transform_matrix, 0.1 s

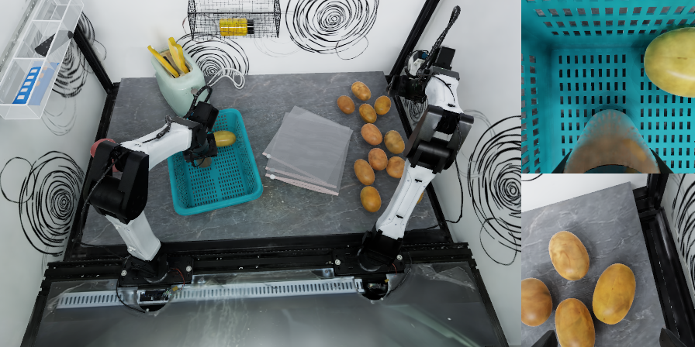R 540 -497 137, 64 6 -76, -15 -97 -20, 77. L 360 184 73, 38 8 -92, 20 -98 0, 47. Camera -198 27 901, 49 -3 -87, -5 -100 1
right matrix: 0.753 -0.146 0.642 0.540 -0.242 -0.968 0.063 -0.497 0.612 -0.203 -0.764 0.137; gripper: 0.077
left matrix: 0.905 0.202 0.375 0.360 0.188 -0.979 0.076 0.184 0.383 0.001 -0.924 0.073; gripper: 0.047

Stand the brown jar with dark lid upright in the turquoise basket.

right matrix: 0.754 -0.145 0.641 0.541 -0.241 -0.968 0.064 -0.496 0.611 -0.203 -0.765 0.135
left matrix: 0.892 0.211 0.399 0.364 0.192 -0.978 0.087 0.186 0.409 -0.001 -0.913 0.067; gripper: 0.017
